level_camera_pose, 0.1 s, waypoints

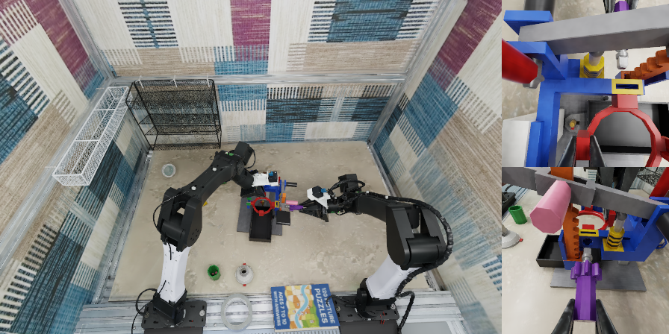R 176 805 433, -93 36 10, 11 0 99, 18. L 30 791 488, 59 81 -5, -10 1 -100, 10. Camera 915, -2 79 62, 100 2 0
R544701358407536510511500599018 L507698372559581495490501400010

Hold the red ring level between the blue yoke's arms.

R541702359407536509510501599000 L508698372559580494490500401000
